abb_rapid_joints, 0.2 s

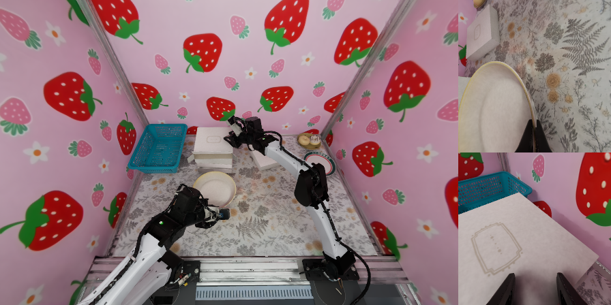R joints 30 142 131 -16 -20 -11, 565 87 188, 55 72 -42, 79 -61 1, 45. L joints -30 45 34 -35 16 60, 194 141 148, 44 -58 -69, -86 -6 -50, 3. Camera -51 89 798, 64 -1 -77, -1 -100 0
T_ROB_R: MoveAbsJ [30.4,141.7,130.8,-15.9,-20.0,-10.9], vmax, fine, tool0;
T_ROB_R: g_MoveTo 45.1;
T_ROB_L: MoveAbsJ [-30.1,45.4,34.4,-34.6,16.1,60.3], vmax, fine, tool0;
T_ROB_L: g_MoveTo 3.4;

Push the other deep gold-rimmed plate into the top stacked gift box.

T_ROB_R: MoveAbsJ [30.5,141.8,130.7,-17.6,-19.3,-11.0], vmax, fine, tool0;
T_ROB_R: g_MoveTo 46.0;
T_ROB_L: MoveAbsJ [-28.2,48.7,35.7,-28.4,13.2,60.8], vmax, fine, tool0;
T_ROB_L: g_MoveTo 0.0;
